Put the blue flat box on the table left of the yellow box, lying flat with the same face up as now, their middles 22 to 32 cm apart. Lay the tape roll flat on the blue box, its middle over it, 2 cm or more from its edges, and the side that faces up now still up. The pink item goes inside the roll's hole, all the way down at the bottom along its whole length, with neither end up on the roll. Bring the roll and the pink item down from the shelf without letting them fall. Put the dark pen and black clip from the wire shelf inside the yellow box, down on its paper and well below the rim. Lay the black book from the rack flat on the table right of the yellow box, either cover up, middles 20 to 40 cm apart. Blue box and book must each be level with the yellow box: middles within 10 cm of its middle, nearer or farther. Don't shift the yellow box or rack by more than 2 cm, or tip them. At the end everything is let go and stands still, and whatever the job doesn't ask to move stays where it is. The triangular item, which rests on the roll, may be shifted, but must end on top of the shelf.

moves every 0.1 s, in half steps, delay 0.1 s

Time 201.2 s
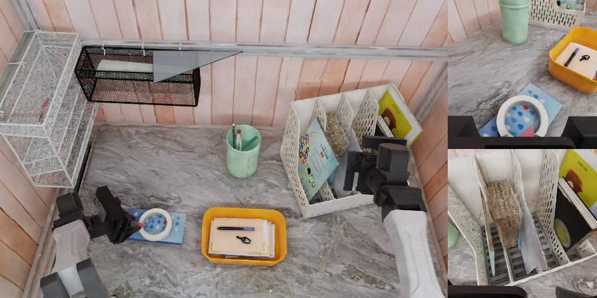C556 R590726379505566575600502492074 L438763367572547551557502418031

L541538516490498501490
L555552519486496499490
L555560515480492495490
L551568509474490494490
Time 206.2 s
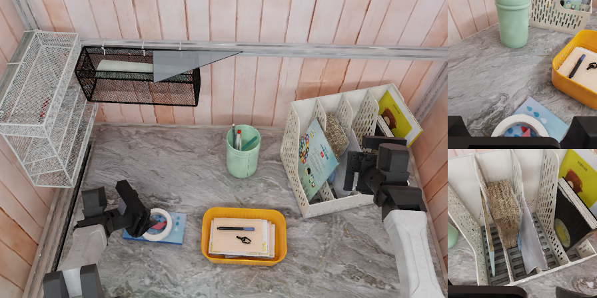C556 R590726379505566575600502492074 L449765371572548550558499419041

hold
hold
L501494514506502508484
L500488526515502517484
L495462556534504530494
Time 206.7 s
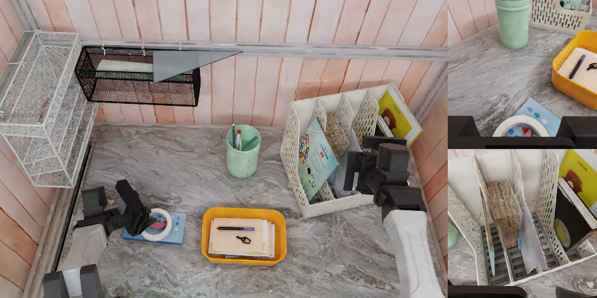C556 R590726379505566575600502492074 L449764373571548552558502418019

L493442577549504541505
L492414593561502550500
L490400597565500554500
L493382591569496554500
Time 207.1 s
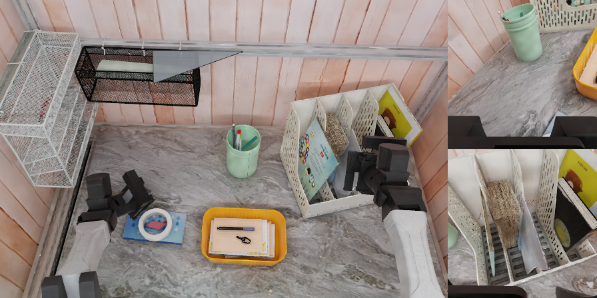C556 R590726379505566575600502492074 L449751387564544564550540423025

L495370586571492554500
L500354574573488550500
L502342566573484546500
L502354564567484542500
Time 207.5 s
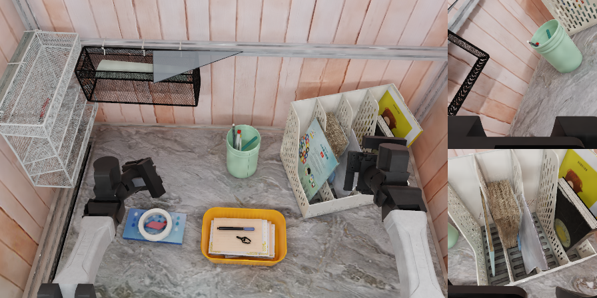C556 R590726379505566575600502492074 L451723402553524581534582453025

L502368568561484540500
L499394584551486541500
L502422602543488542500
L499444610536494540500
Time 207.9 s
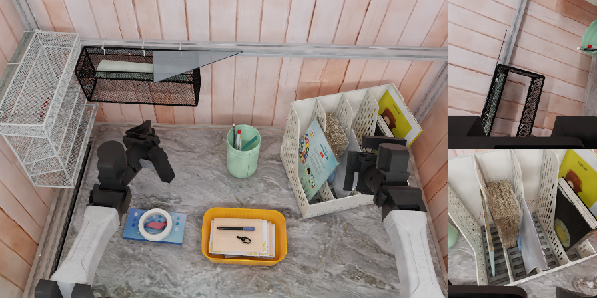C556 R590726379505566575600502492074 L451701414547506588521596482025

L498450608534498540500
L501454578528500532500
L499456552524500527500
L502478528515500517500
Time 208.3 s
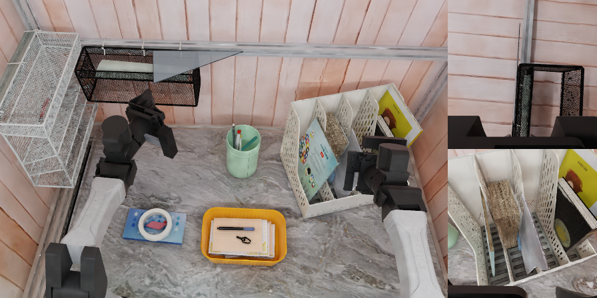C556 R590726379505566575600502492074 L451689428546497589503600501025

L503498520507500510500
L503520516
L503528516494502502500
L503526516
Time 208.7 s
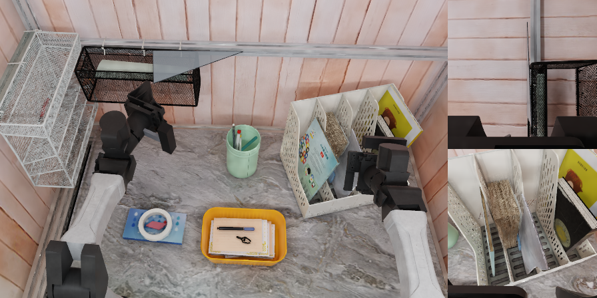C556 R590726379505566575600502492074 L451687428546495588501600505025

L503526516
L501524514
L500514508
L500506502
